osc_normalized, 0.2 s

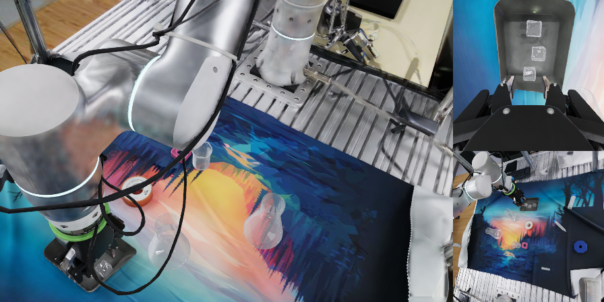R 762 -42 57, 0 0 -100, -100 5 0, 45. Camera 909 243 782, -56 -24 -79, -50 86 9

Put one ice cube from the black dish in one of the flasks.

[0.001, 0.003, 0.004, 0.003, 0.002, -0.001, 0.09]
